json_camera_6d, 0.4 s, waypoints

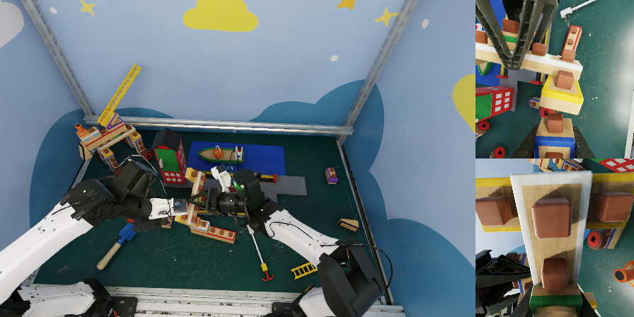R -125 130 768, -95 4 31, 30 39 87, 31. L -204 161 726, 36 34 87, 6 92 -39, 31. Camera 901, 3 -62 -78
{"right": {"position": [-0.125, 0.130, 0.768], "rotation": [0.091, -0.918, 0.385, 0.301, 0.394, 0.868], "gripper": 0.031}, "left": {"position": [-0.204, 0.161, 0.726], "rotation": [0.931, -0.194, -0.309, 0.061, 0.919, -0.391], "gripper": 0.031}}

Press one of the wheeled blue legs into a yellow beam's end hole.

{"right": {"position": [-0.125, 0.130, 0.768], "rotation": [0.091, -0.918, 0.385, 0.302, 0.394, 0.868], "gripper": 0.000}, "left": {"position": [-0.195, 0.163, 0.736], "rotation": [0.941, -0.200, -0.274, 0.075, 0.910, -0.409], "gripper": 0.000}}
